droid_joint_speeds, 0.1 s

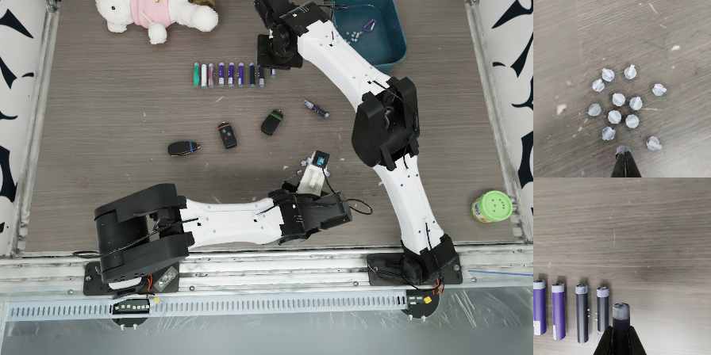R joints 32 144 134 -58 3 32, 494 -15 56, 33 15 -93, 0 -99 -16, 12. L joints -78 110 66 -23 -31 -47, 177 -78 38, 58 -22 -79, -38 -92 -2, 2. Camera -44 26 861, 29 -2 -96, -3 -100 1

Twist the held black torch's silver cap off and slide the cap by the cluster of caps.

[-0.01, 0.02, -0.21, 0.25, 0.00, -0.01, 1.00, 0.01, 0.09, -0.08, 0.16, 0.01, 0.02, 1.00]
